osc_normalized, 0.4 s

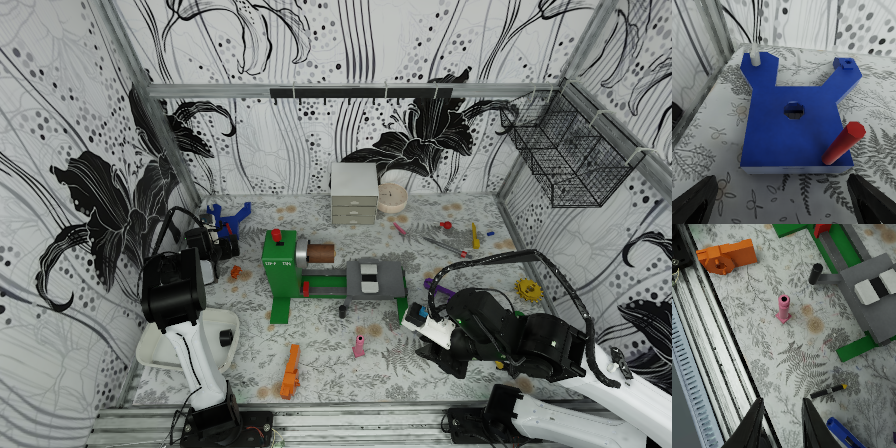R 109 -123 214, 26 51 -82, 90 -44 1, 30. L 519 435 39, 85 11 -51, 14 -99 2, 94. Camera -125 60 884, 64 -1 -77, -1 -100 0

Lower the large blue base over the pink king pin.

[-0.001, -0.002, -0.002, -0.003, 0.004, -0.003, 0.38, 0.031, 0.011, -0.030, -0.020, -0.008, -0.037, -0.99]
